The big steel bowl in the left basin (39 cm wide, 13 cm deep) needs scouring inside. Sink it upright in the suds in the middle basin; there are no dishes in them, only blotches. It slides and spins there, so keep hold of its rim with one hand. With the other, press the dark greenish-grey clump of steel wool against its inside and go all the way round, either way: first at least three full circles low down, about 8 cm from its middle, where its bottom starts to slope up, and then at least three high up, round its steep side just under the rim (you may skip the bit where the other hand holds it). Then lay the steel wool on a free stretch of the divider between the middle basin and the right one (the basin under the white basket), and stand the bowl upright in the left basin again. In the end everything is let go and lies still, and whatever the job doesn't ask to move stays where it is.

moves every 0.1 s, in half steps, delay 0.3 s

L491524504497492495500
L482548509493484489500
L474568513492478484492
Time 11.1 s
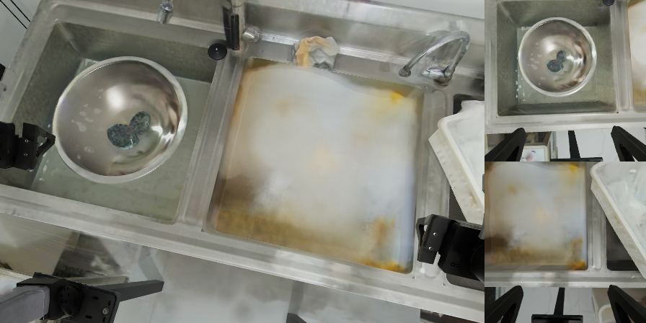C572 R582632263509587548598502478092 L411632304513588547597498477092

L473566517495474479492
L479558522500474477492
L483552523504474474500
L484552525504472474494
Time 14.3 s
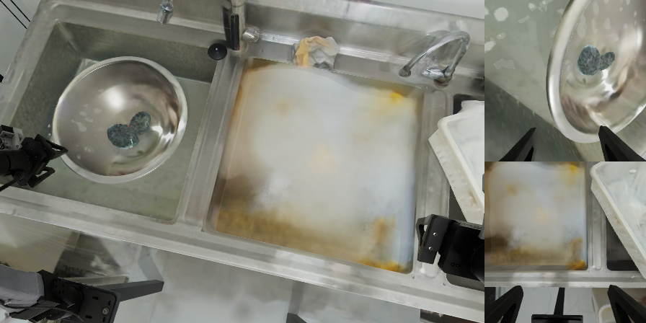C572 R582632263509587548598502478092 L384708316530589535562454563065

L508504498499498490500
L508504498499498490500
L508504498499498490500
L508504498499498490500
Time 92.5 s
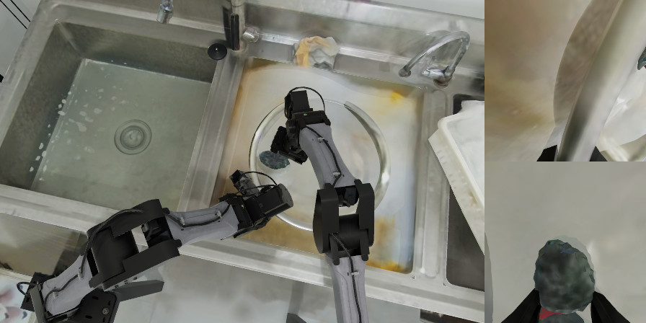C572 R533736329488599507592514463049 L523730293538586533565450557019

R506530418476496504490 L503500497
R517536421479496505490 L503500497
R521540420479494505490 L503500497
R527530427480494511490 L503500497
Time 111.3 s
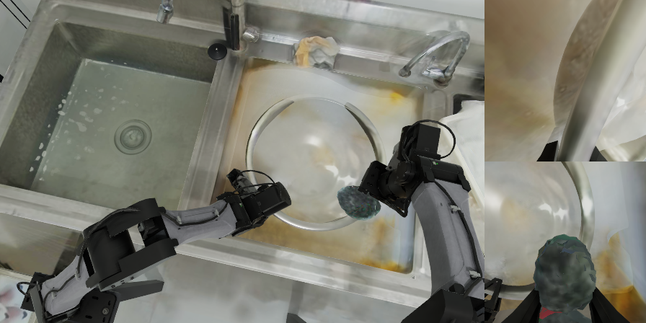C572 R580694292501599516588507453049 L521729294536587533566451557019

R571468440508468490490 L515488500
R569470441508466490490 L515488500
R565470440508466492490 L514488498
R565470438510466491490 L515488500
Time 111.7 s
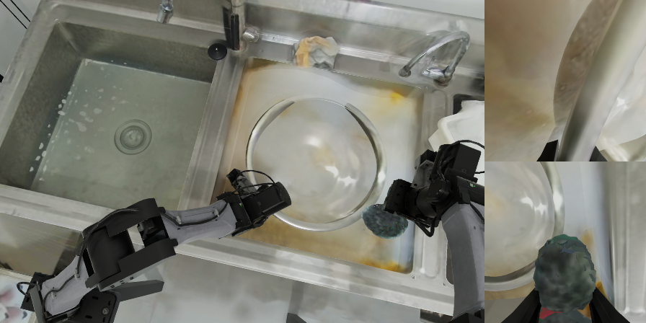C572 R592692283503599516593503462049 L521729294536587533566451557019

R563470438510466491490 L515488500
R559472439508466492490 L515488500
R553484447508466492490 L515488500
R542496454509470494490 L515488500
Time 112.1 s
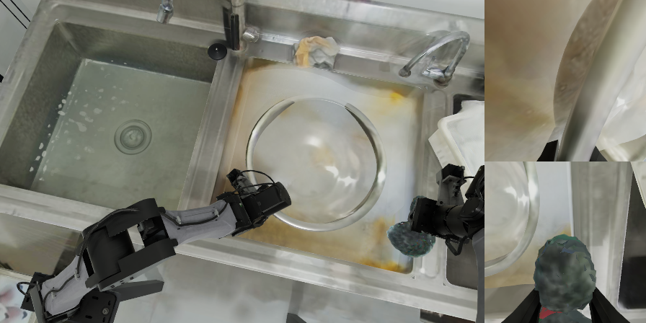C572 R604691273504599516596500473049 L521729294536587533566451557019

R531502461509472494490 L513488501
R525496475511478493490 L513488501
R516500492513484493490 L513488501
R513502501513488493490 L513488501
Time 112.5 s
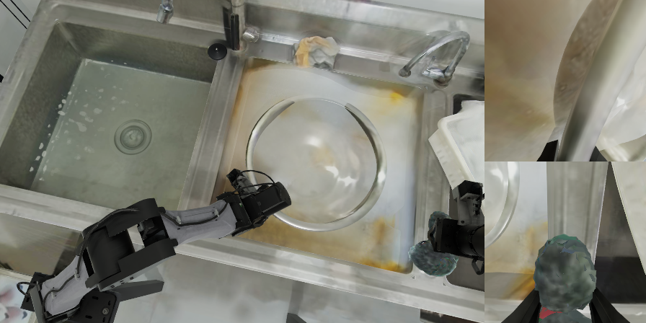C572 R612692265503599516599499483049 L521729294536587533566451557019

R511506503513492493490 L513488501
R512506505513494493490 L513488501
R514506505513496493490 L513490501
R514508505511496493490 L513490501
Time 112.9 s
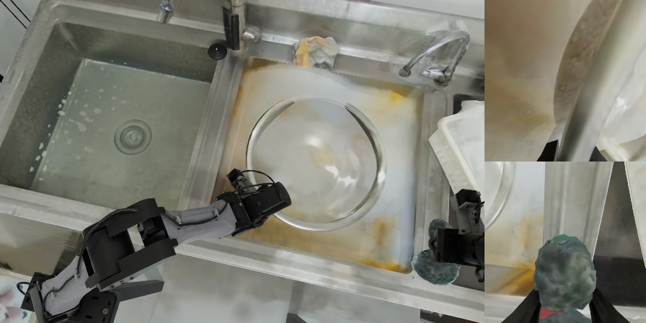C572 R613694262502599516599500489049 L521729294536587533566451557019

R514508505511496495490 L511490501
R513508503511496495490 L511490501
R511506501509498496490 L513490501
R511504501507498496490 L511490501
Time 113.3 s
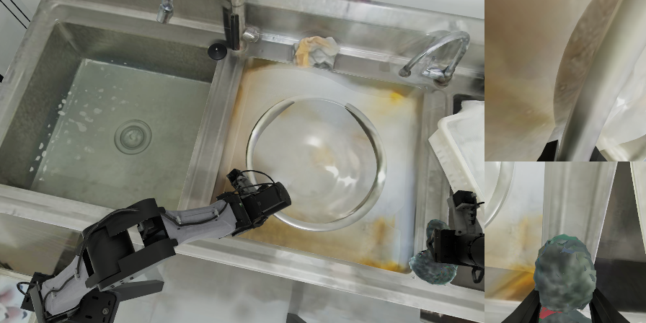C572 R613696262503599517600499490049 L521729294536587533566451557019

R511500501507498496490 L511490501
R511500501507498496490 L511490501
R511500501508498498490 L511490501
R511500501508498498490 L511490501
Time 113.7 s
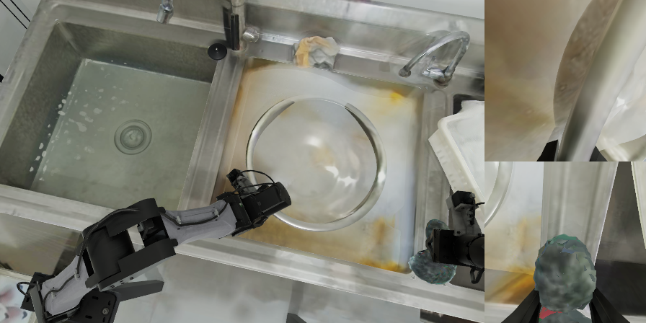C572 R613697262503598518600498491049 L521729294536587533566451557019

R511500501508498498490 L511490501
R511500501508498498490 L511490501
R511500501508498498490 L511490503
R508500500507498496490 L510490506
L508490508
R500496502 L507490511
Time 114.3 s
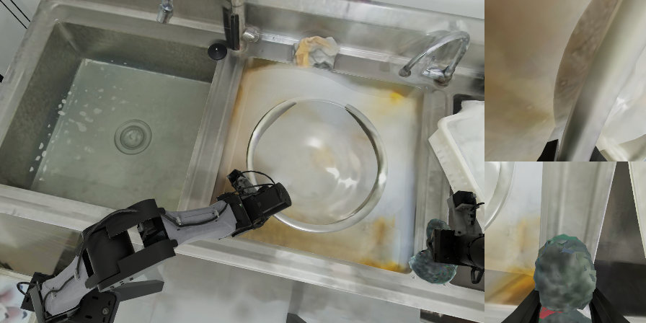C572 R614697262504598519600498491049 L522729293537587532566452557019

R503492503 L507490511
R503492503 L507492511
R500492502 L506492509
R500492502 L506492509
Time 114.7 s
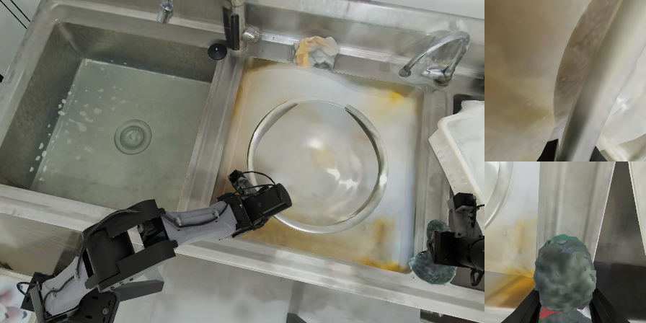C572 R615698262504598520600498491049 L522729292537588531567452557019

R500492502 L507492511
R500492500 L506492509
R500492500 L506492509
R500492500 L506492509
R500492502 L506492509
R500492502 L506492509
R500492502 L506492509
R500492502 L506492509
R500492502 L506492509
R500496500 L519478512506500490490
R500500502 L533464514506500484490
R502502500 L545452515509502477490
R502502501 L558438518511502470490
R502504501 L556438519511502470490
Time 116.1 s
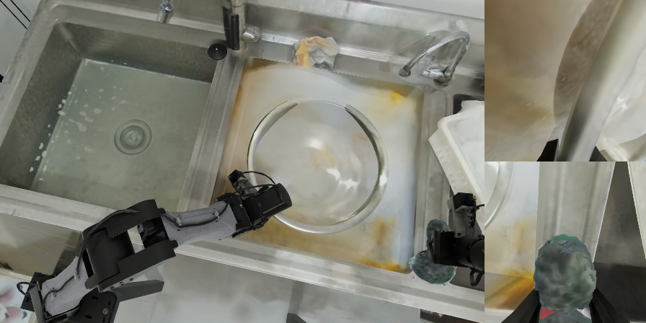C572 R615699262504598521600498491049 L522729292537587531567452557019

R502506501 L555438521511500470490
R503504503 L552440524511500472490
R503502503 L550440526514498474490
R502500501500500500520 L549440529514498474490
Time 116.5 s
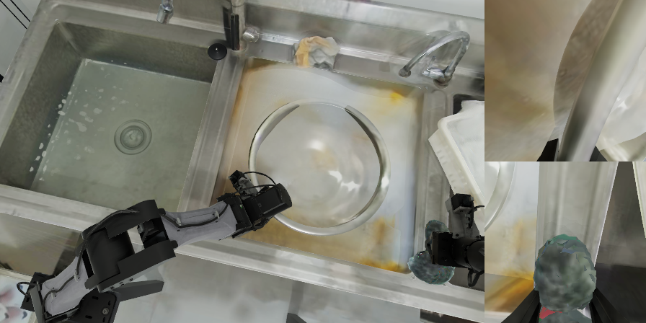C572 R614700262504598521600498491049 L523729291538587530567451556019

R502500501500500500520 L549440529514496474490
R500500500500500500517 L549440529514496474490
R500500500 L549440529514496474490
L549440529514496474490
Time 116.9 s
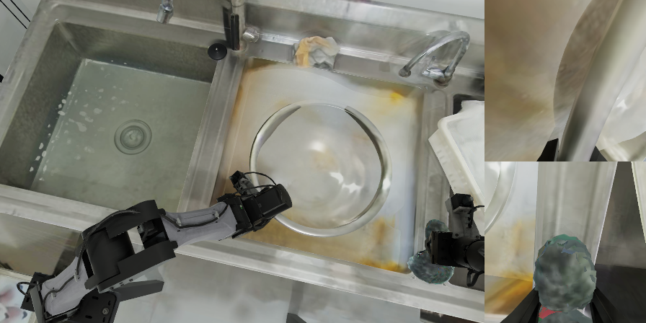C572 R615700262505598521600497491058 L523729291539587529567451556019

L549440529514496474490
R499480496 L547440529514496474490
R499458490 L547442529512496474490
R496436483 L545444530512496476490
R492416477 L542446528512496476490
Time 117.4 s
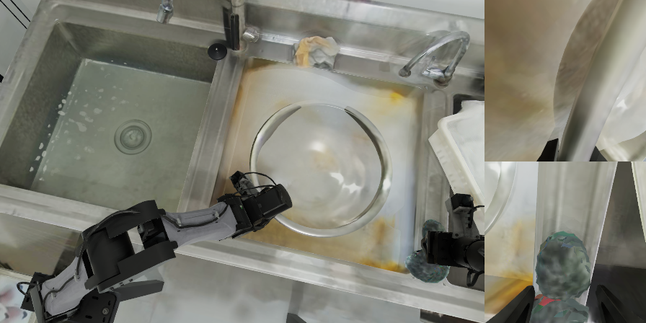C572 R615700262505598521600497491067 L523729291539587529567451556019

R485410473 L540450529513496478490
R475416467 L540450529513496478490
R476444471 L540452529513496478490
R476452469495500505500 L540452529513496478490
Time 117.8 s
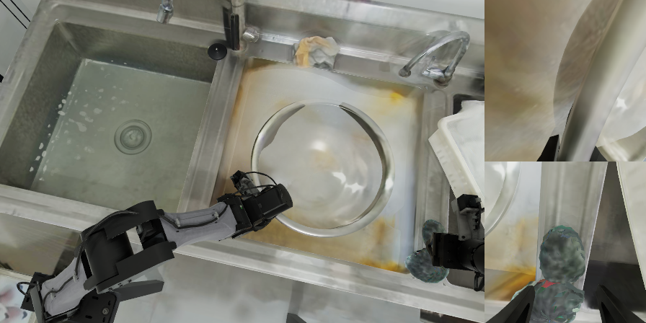C572 R615695261506597522600496491067 L524728291540587529567450556019

R478454471495500505500 L540452529513496478490
R480450472 L540452529513496478490
R484454479 L540452529513496478490
R485458483 L539452529513496478490
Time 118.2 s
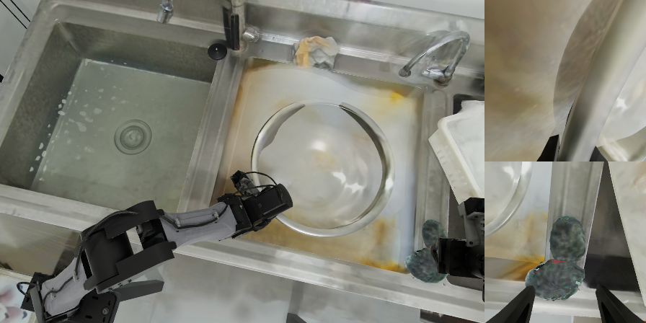C572 R612686257506597522600496491067 L524728291540587529567450556019

R485464483 L536456528511496479490
R488464485 L536460526512496481490
R490462484 L531466525510496483490
R490462486 L529470524510496483490
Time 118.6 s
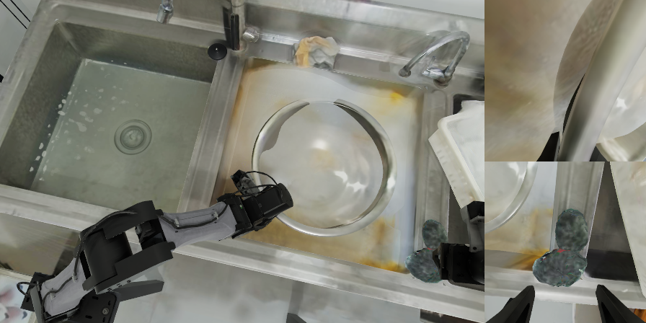C572 R610682255505597522600497492067 L525726291542586529566449555019

R490464486 L529472524509496485490
R490466486 L529474524509496485490
R491470488 L529472524509496485490
R494474491 L529472524509496485490
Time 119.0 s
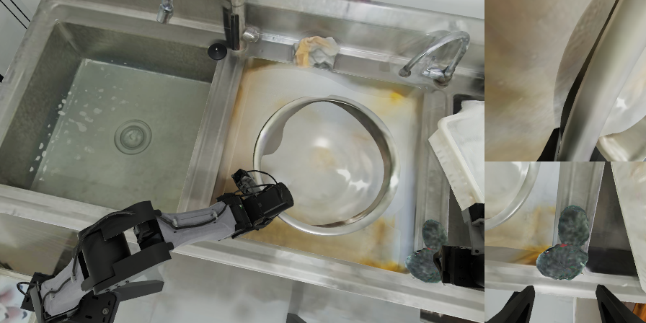C572 R609679253505598522600497492067 L525725291543585530565448555019

R497478495 L529474524509496485490
R497478495 L529472524509496485490
R497478497 L529472524509496485490
R497478497 L529474524509496485490
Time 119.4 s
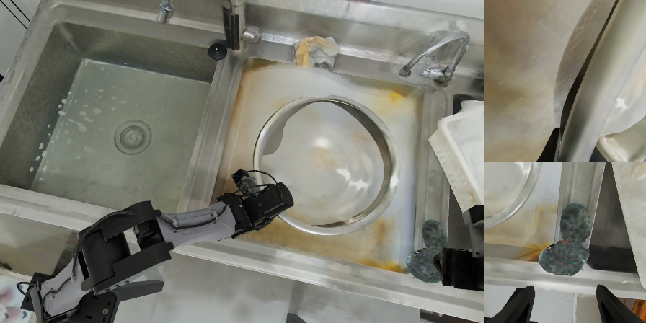C572 R608678252505598521600497492067 L525725291543585530565448555019

R497478497 L529472524509496485490
R497478497 L529472524509496485490
R497480497 L529472524509496485490
R499482496 L529472524509496485490
R497490495 L529472524509496485490
R497494497 L529474524509496485490
R499496496 L528474522509496485490
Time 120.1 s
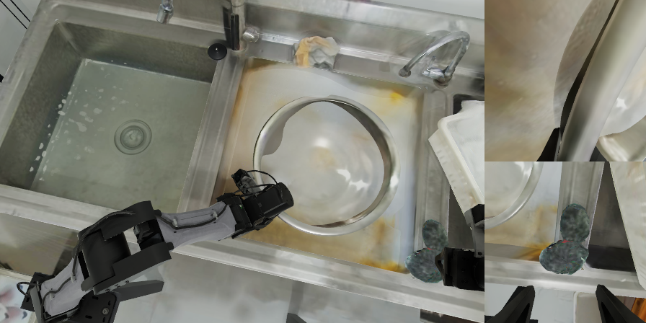C572 R608676252505598522600497492067 L525725291543585530565448555019

R500494498 L528474522509496485490
R500494498 L526476520509496485490
R500494498 L526476520509496485490
R500494498 L526476520509496485490
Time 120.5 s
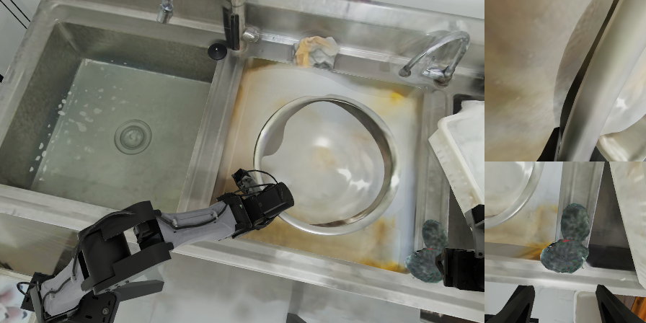C572 R608676252505598521600497492067 L526725292543585530565447555019

R500494498 L526476520509496485490
R500496498 L524476521509496485490
L526476520509496485490
L525476518509498485490
L527476518509498485490
L527476518509500485490
L527476516509500485490
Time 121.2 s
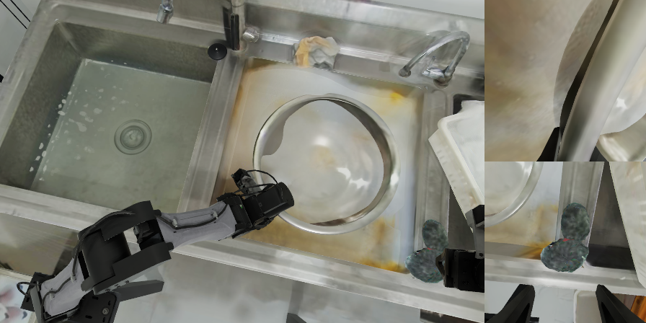C572 R608675252505598521600497491067 L526725292543585531564447555019

L508458515506498492490
L488438511504494501490
L472418505503494505490
L462406497502494508490
L459410492501494506490
L455422487501496506490
L447436480498496507490
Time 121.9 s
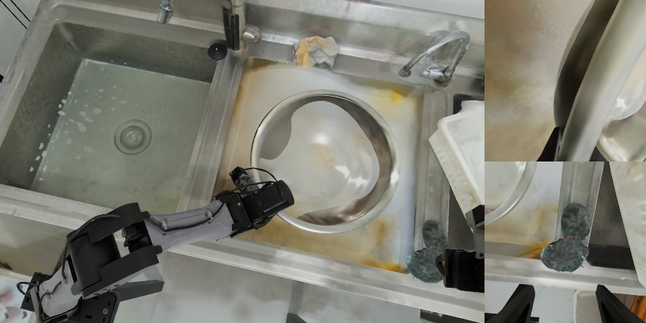C572 R608675252505598521600497491067 L523717292541586531565448556019

L440450476497498511490
L433462474494498516490
L431470472492498518490
L430474470490498519490
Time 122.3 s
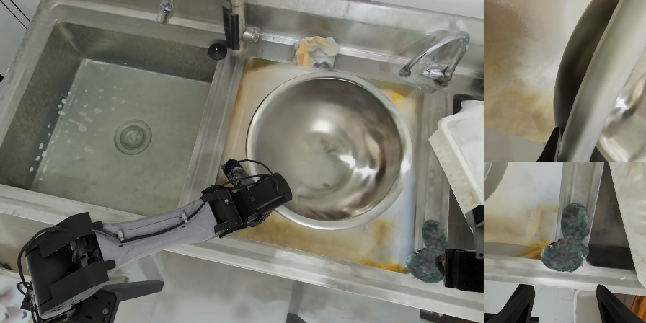C572 R608675252505598521600497491067 L521700291543584534563445556019

L433470472490498519490
L431466474492500517490
L434460476491500515490
L432456478493502512490
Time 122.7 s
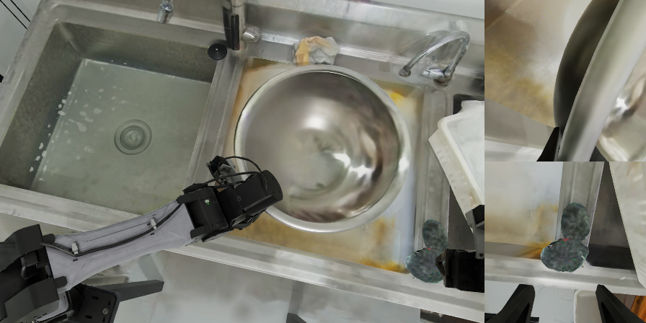C572 R608675252505598521600497491067 L513686288541585533564448557019

L435454480494504510490
L430460483494504508490
L424468486492506508490
L416484488492506510490
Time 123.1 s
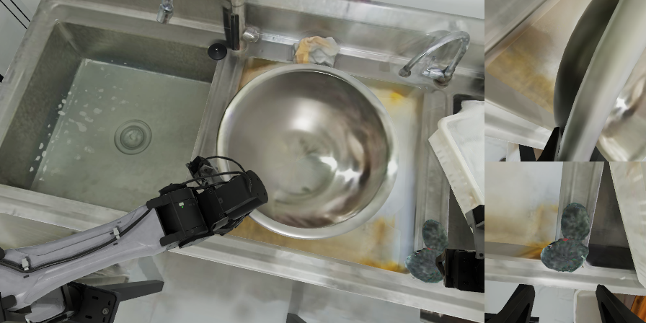C572 R608675252505598521600497491067 L504675284537587531565451558019

L412502487489508513490
L405524485487510514490
L404540481483514515490
L406550479483516515490
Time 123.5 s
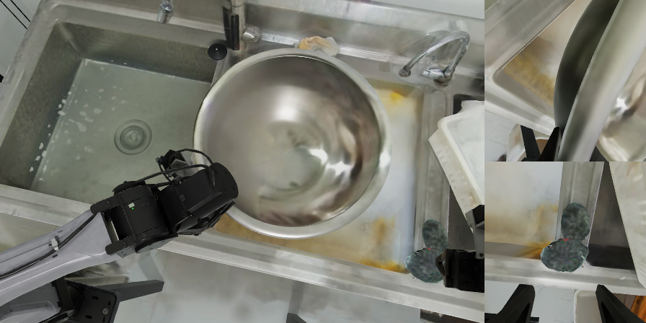C572 R608675252505598521600497491067 L494662283540586533563448558019

L410552478483518513490
L418550480482520509490
L425546480483522504490
L430542483482524501490
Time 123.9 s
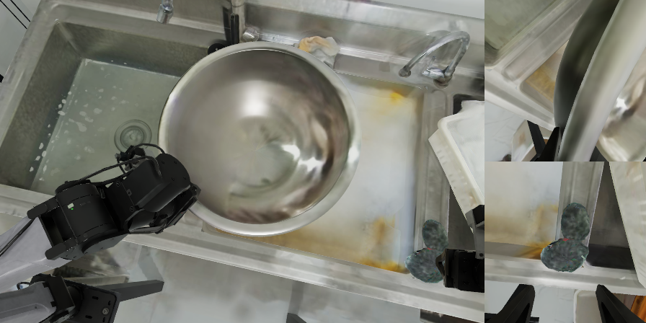C572 R608675252505598521600497491067 L477659283538586533564450558019

L433542482481524499490
L437542479479526499490
L440544476477528498490
L445546473473530492490
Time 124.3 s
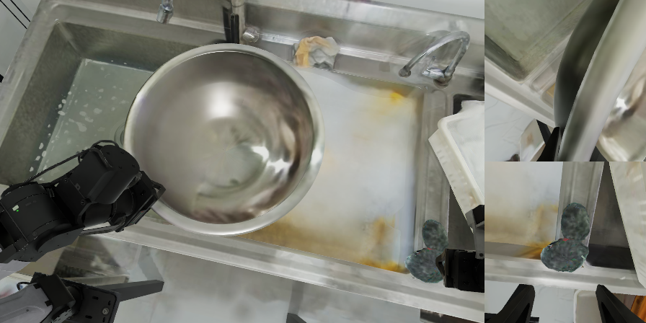C572 R608675252505598521600497491067 L460659284537587533565451558019

L449548470472530487490
L454546466470530481490
L458542465469532475490
L466538465467534469490
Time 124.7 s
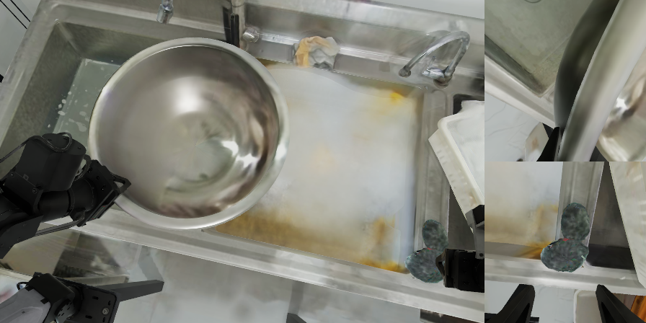C572 R608675252505598521600497491067 L446659286534587534566451557019

L475536467467536461490
L485534467468536455490
L494532470466538447490
L503530479466536441490
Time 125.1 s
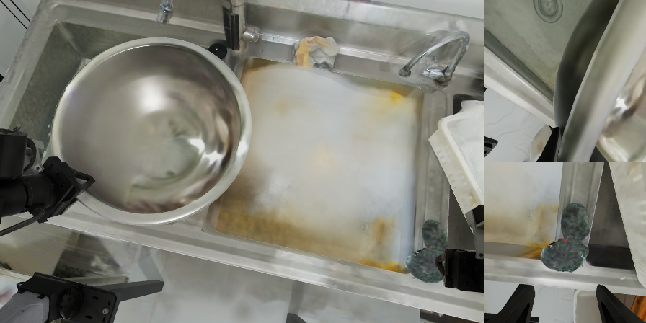C572 R608675252505598522600497491067 L425661288530589535567454559019

L509522485469532436490
L517510494476524430490
L523502502481518424490
L532506512483512418490
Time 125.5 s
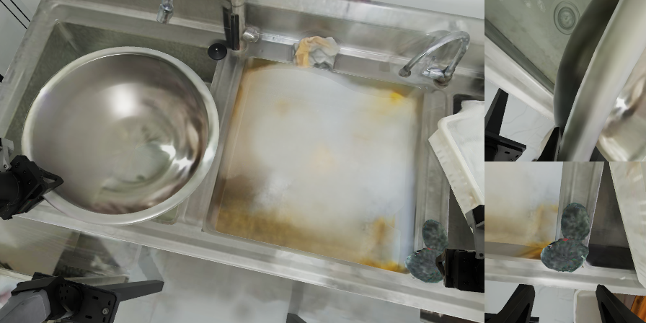C572 R608675252505598522600497491067 L408665289527592529570461559019

L540512519484508413490
L552526524485506411490
L558534535487502410490
L574544545492500411490
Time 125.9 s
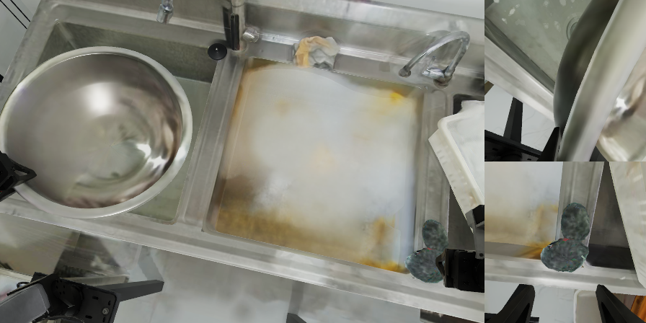C572 R608675252505598522600497491067 L393666294524593528572464558019

L584550553494500411490
L596556554494498413490
L606566551492496413490
L613574545490494414490
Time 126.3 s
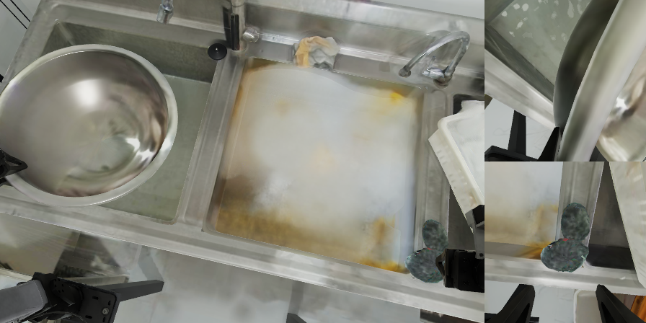C572 R608675252505598522600497491067 L385673300525593527572463559019

L622586539488496412490
L625576511483500411490
L626586501481500410490
L628592498480502412490
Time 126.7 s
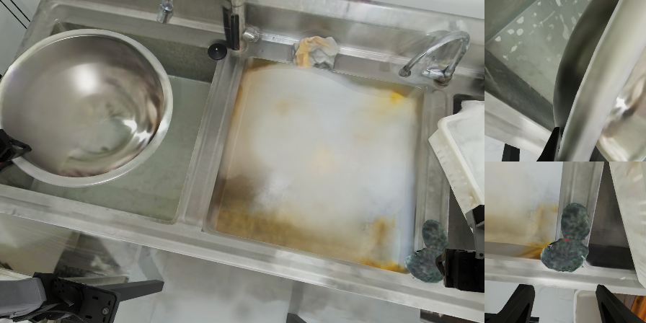C572 R608675252505598522600497491067 L382679313523591535570460559019

L628580492482502414490
L629590496482504416490
L625570480482506416490
L625582487483506418490
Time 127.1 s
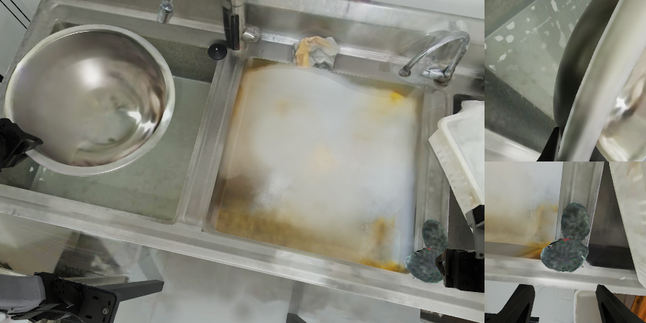C572 R608675252505598522600497491067 L382687319524590537567457560019

L627598486483506418490
L626588478483506418490
L625570466481508418490
L623576464482510420490
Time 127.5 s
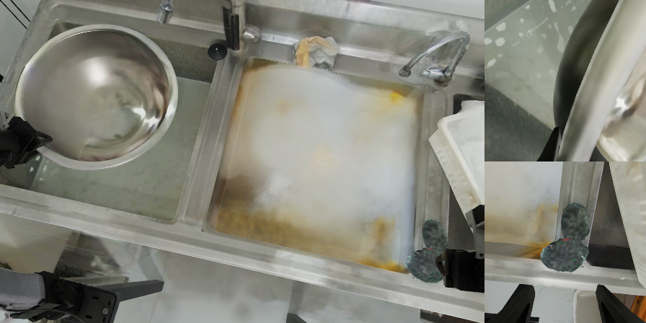C572 R608675252505598522600497491067 L384694323524589539566456561019

L622592469484510422490
L623590466484512422490
L622574454480512423490
L622580446478514423490
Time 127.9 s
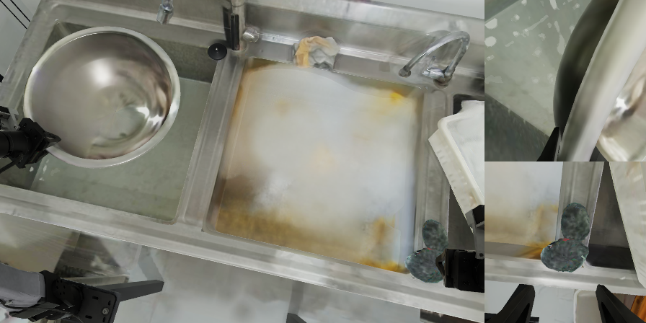C572 R608675252505598522600497491067 L384700325525589539564455563019

L621568450483514424490
L619564449483512424490
L620574438479512425490
L622566438479514425490
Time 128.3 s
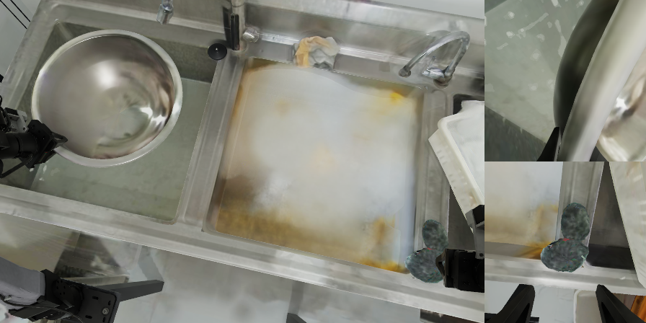C572 R608675252505598522600497491067 L385708328525588540563453562019

L620562438479514425490
L622552436479514425490
L621566434479514425490
L622566436479514425490
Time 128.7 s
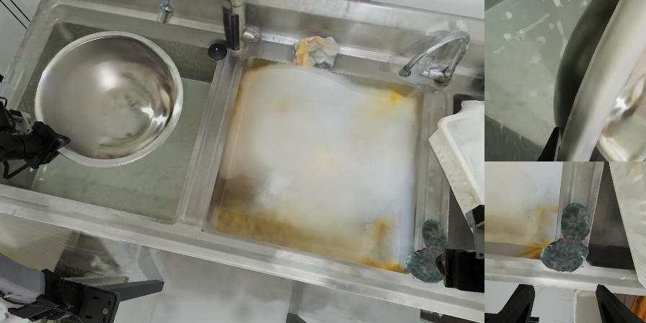C572 R608675252505598522600497491067 L385712329525588541562453562019

L621562434479514425490
L623554431477514425490
L623546431479514425490
L621544434479514425490
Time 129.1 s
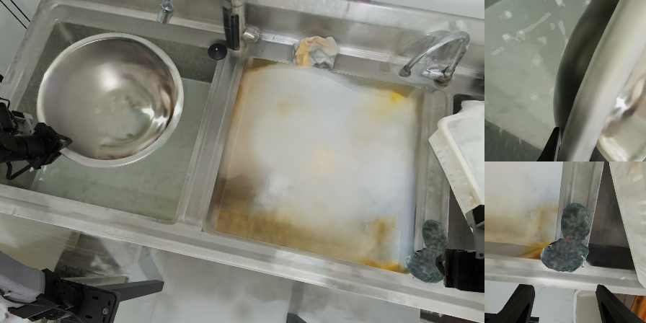C572 R608675252505598522600497491067 L385714329525588541563453562019

L621544434479514425490
L621544432479514425490
L621544432479514425490
L623546431479514425490
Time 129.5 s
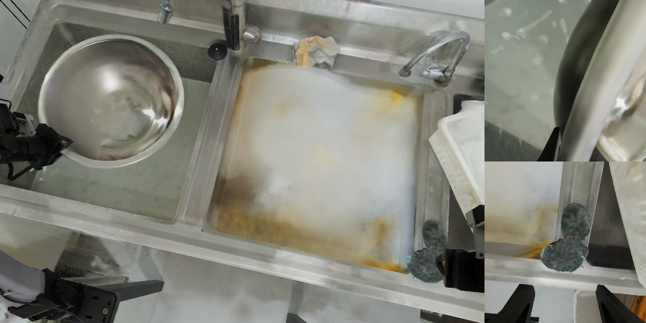C572 R608675252505598522600497491067 L385715329525588541563453562019

L621546432479514425490
L623544431477514425490
L623544431477514425490
L623544431477514425490
L500500500500500500490
hold
L507502496
L536504495500506475490
